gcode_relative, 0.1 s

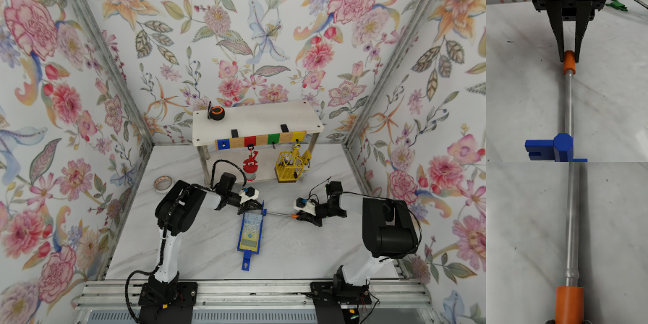R 285 -206 24, 12 69 -71, 99 -17 0, 16. L 317 -36 53, -18 -95 -27, -98 18 0, 7. Camera -110 31 878, 64 1 -77, 0 -100 -1

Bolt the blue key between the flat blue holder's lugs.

T1 G91 G1 X0.0 Y0.0 Z0.0 A0.0 B0.0 C0.0 S0.0
T2 G91 G1 X0.0 Y0.5 Z0.2 A0.0 B0.0 C0.0 S0.0
